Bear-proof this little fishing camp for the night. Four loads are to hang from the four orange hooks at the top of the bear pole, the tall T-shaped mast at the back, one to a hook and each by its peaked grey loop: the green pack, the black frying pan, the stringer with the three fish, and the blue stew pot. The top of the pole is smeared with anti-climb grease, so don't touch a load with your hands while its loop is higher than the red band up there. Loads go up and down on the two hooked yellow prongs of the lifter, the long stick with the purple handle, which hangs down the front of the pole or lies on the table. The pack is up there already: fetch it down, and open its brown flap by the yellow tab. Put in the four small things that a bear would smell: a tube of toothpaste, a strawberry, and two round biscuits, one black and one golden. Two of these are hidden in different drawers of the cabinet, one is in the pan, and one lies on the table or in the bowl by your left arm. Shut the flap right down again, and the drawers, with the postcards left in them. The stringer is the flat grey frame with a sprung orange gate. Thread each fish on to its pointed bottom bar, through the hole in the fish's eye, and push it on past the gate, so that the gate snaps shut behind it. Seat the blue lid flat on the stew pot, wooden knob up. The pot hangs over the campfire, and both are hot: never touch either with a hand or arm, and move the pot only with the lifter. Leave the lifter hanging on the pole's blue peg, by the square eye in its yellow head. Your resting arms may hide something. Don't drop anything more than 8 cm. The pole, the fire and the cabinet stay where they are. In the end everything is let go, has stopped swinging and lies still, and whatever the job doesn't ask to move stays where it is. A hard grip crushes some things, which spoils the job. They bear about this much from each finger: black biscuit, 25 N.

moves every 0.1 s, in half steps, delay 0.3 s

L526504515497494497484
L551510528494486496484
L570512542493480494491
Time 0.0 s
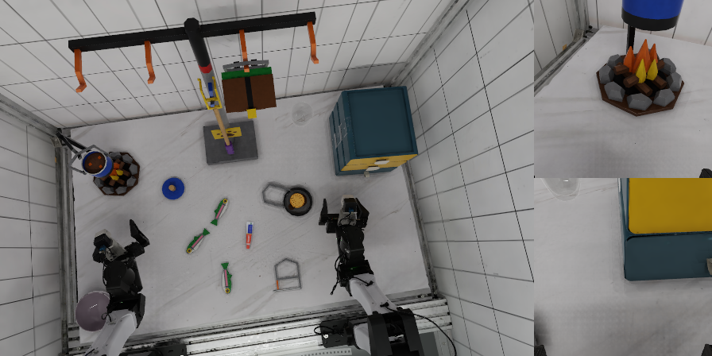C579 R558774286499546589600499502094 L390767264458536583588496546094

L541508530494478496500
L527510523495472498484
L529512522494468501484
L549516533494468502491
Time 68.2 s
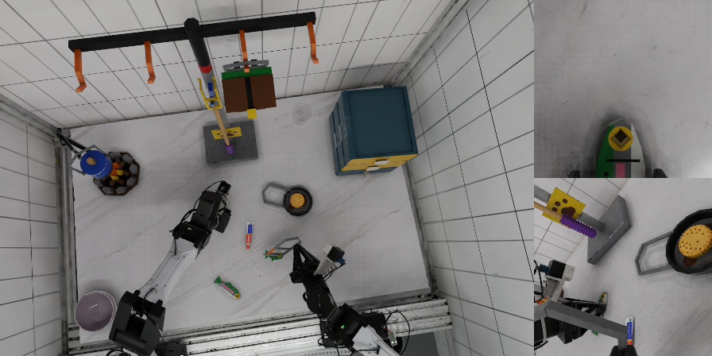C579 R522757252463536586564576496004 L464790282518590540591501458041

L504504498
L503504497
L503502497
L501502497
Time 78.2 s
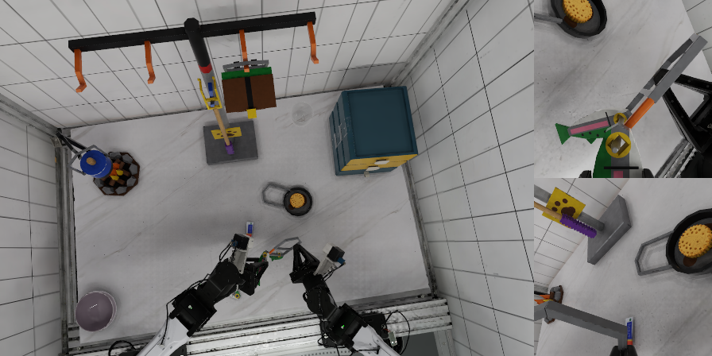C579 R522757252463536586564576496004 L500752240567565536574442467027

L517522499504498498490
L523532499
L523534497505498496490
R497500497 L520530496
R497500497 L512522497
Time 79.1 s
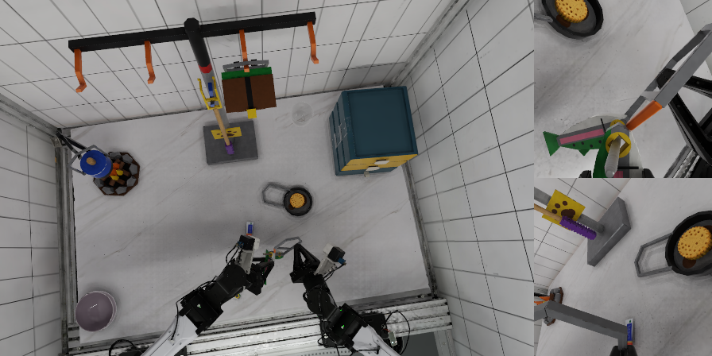C579 R522757252463535586564577496004 L504757240568563538574441466027

L510520498504498498490
L506516499
L502512499
L499508498
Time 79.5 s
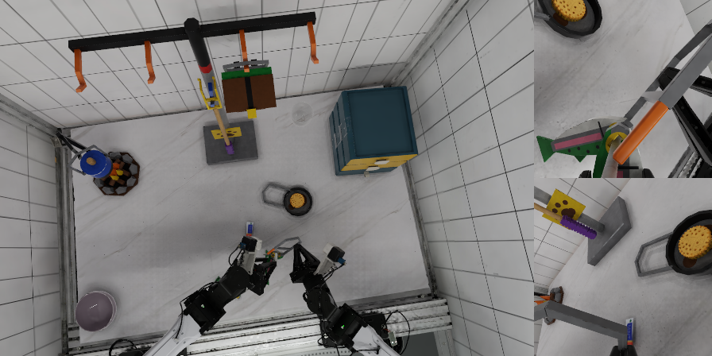C579 R522757252463535586564577496004 L506759240568562540573441466027

L499508498
L497508499
L497508499
L497508499
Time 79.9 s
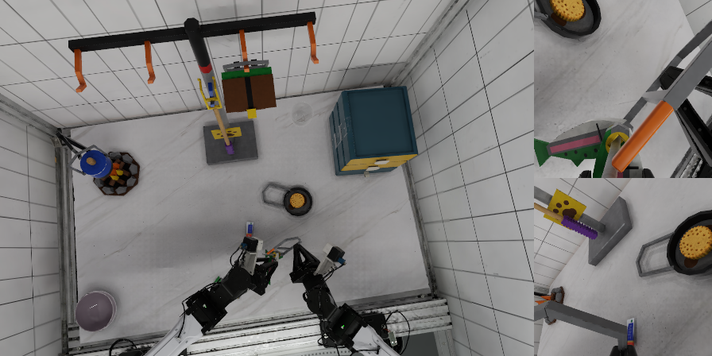C579 R522757252463535586564577496004 L506760240568561540573441466027

L497508499
L497506499
L497506499
L497506499
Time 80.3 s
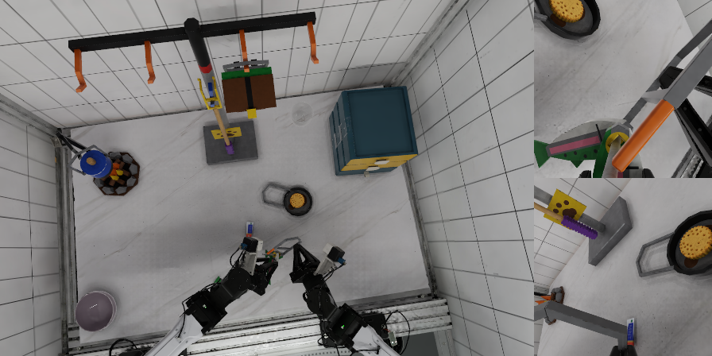C579 R522757252463535586564577496004 L506760240569560541573441466027

L499506498
L497504499
L497504499
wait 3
L497502499498500501515
L497502499498500501515
L497502499498500501512
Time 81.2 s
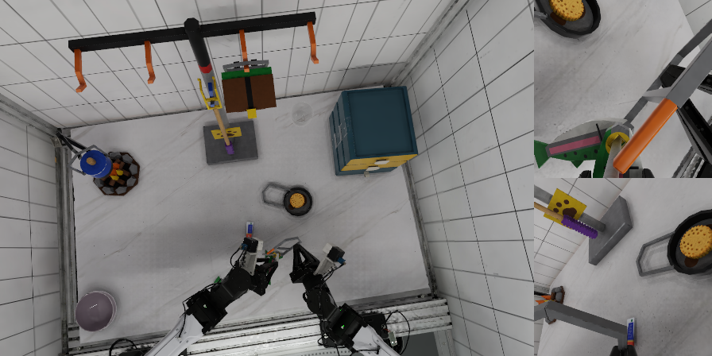C579 R522757252463535586564577496004 L507761240568561540573441466027

hold
hold
hold
hold
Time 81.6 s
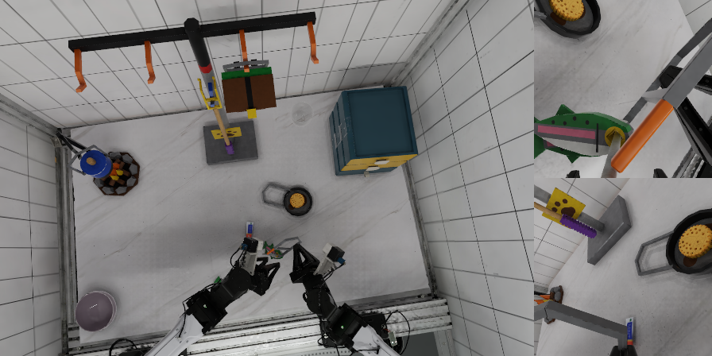C579 R522757252463536586564577496004 L507761240568561540573441466041

hold
hold
hold
hold
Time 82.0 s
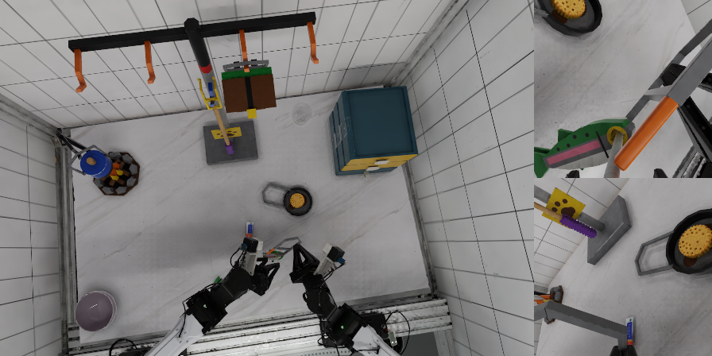C579 R522757252463536586564576496004 L506761240568561540573441466041

L482476499
L462452499
L438428487503502501500
L421408479507506501500
L429444472515524520500
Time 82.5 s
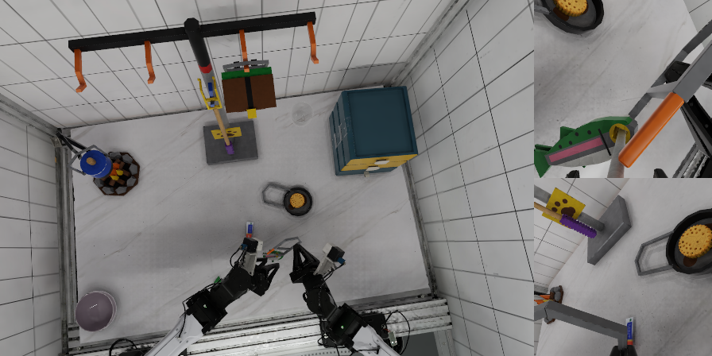C579 R522757252463536586564576496004 L505761239567562539574441467041

L440492467521542539500
L452536469524558555500
L455546471526568561500
L457540475529578557500
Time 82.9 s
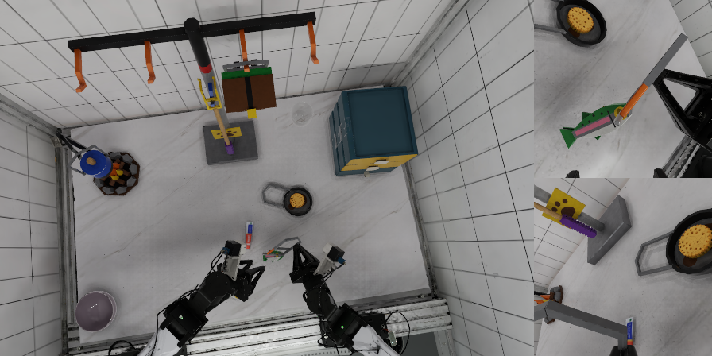C579 R522757252463536586564576496004 L495750238567562541574445461041

L457540475527584554500
L456540473525590548500
L457540471523592543500
L458540468518596538500
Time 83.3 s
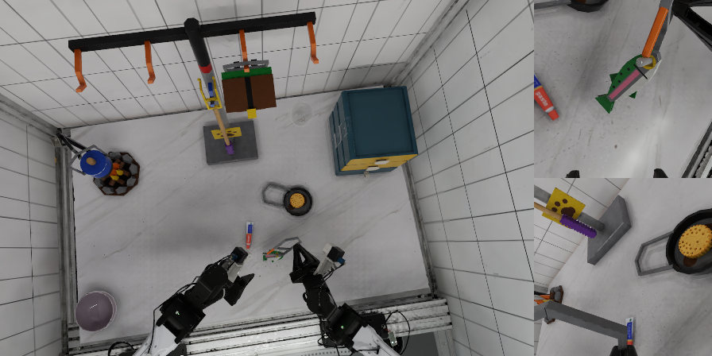C579 R522757252463536586564576496004 L487757234558576529570472434041

L458538468516600532500
L458536468512602523500
L457536466510604518500
L456536464506606508500
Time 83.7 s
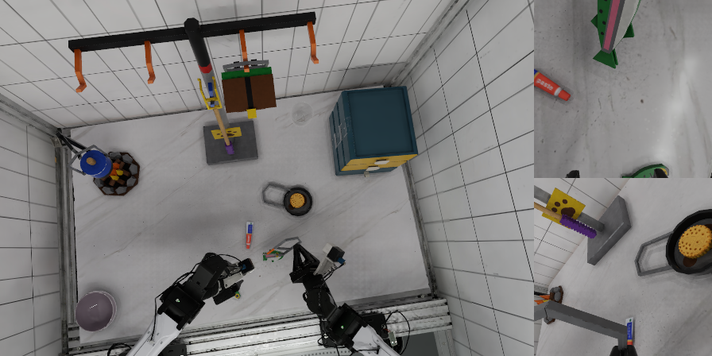C579 R522757252463536586564576496004 L480764231548587513540492409041

L460534463502606504500
L463528466498598496500
L470522465496588491500
L474518465496578486500
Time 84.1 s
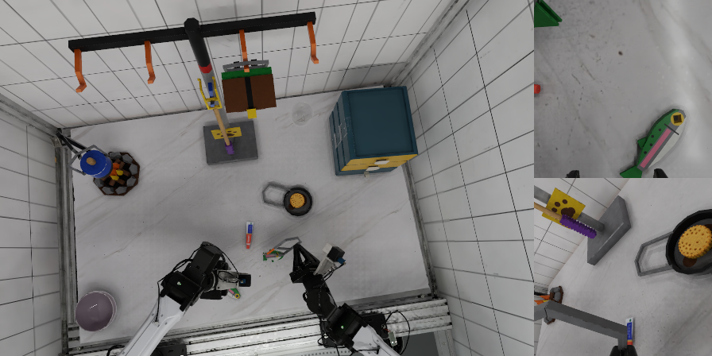C579 R522757252463536586564576496004 L473772228540591495494498400041

L477514466493572483500
L486504473494550485500
L493496479493530488500
L501488482493516490500
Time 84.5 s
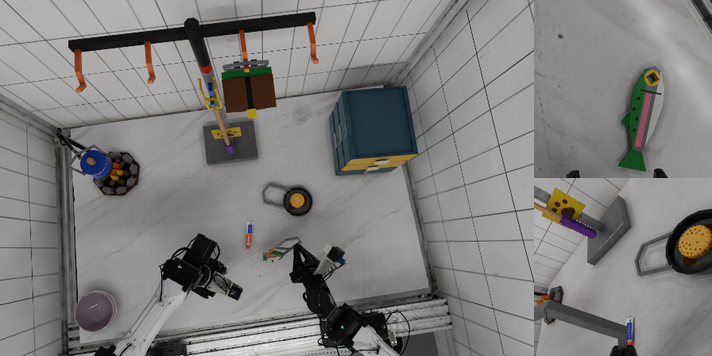C579 R522757252463536586564576496004 L468778225536591480454499411041

L502486484491508493500
L503488486489504496500
L503488486489500496500
L502490488490500498500
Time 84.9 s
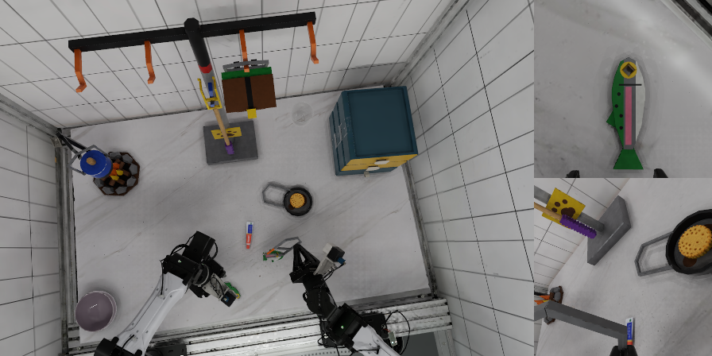C579 R522757252463536586564576496004 L466779224535590475440501420041

L500494489493498499500
L499498494
hold
hold
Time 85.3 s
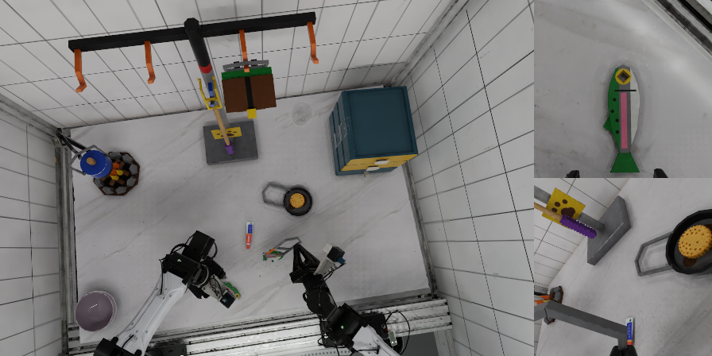C579 R522757252463536586564576496004 L467778223537589472439500421041

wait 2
L514518487
L527534477
L530538474
L534536477
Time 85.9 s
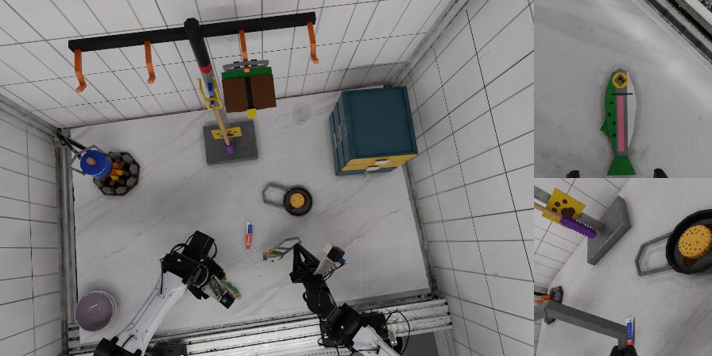C579 R522757252463536586564576496004 L467778222537588471439499421041

L533532486
L529532487
L527530486
L520524491
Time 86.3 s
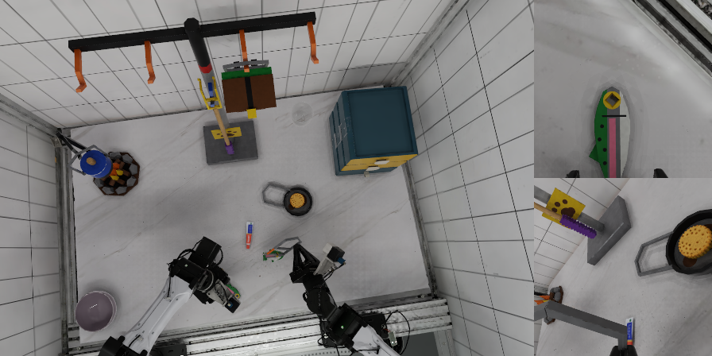C579 R522757252463536586564576496004 L470782218536588470439498421041

L515522496
L512522497
L511526495
L511526495
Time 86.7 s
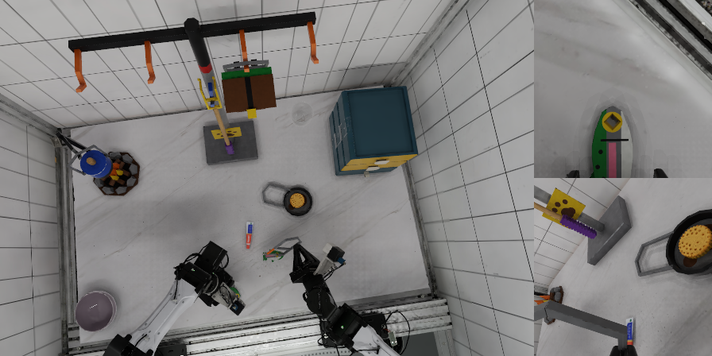C579 R522757252463536586564577496004 L472786216536588470440498420041

L509526496
L509518496
L507512495
L507508495
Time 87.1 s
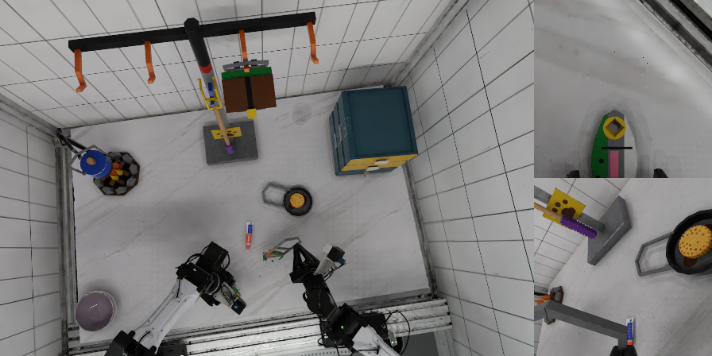C579 R522757252463536586564577496004 L473789216537588471440498420041

L507506495
L506506493
L506506493
L504506494
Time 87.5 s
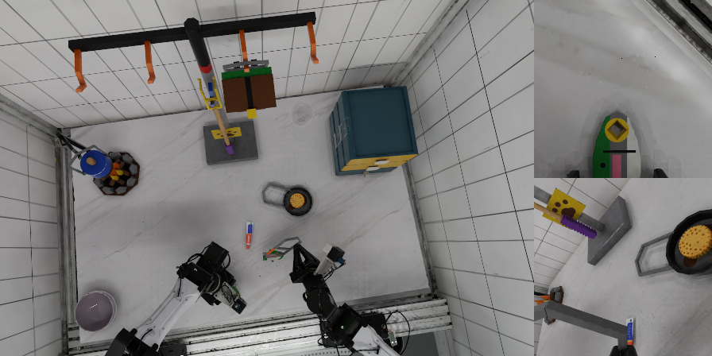C579 R522757252463536586564577496004 L473790217537588471440499420041

L504504498
hold
hold
hold
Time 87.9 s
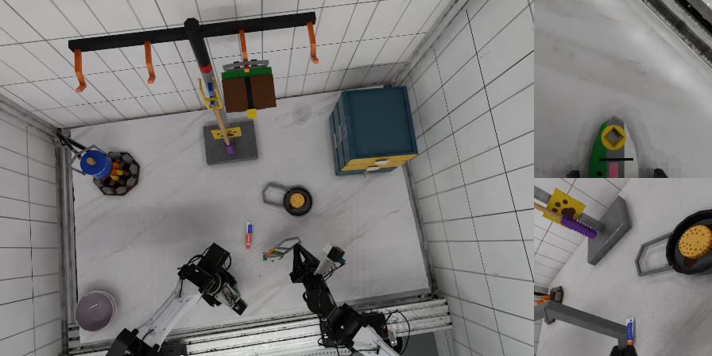C579 R522757252463536586564577496004 L474790216537588471440499420041

hold
hold
L499500498500500500476
L499500498500500500476
L499500498500500500486
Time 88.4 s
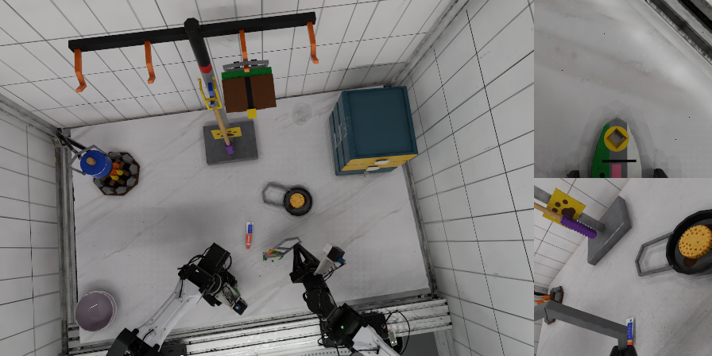C579 R522757252463536586564577496004 L474791216537588472440499420041

L499500498500500500491
L499500498500500500491
L500500500500500500491
hold
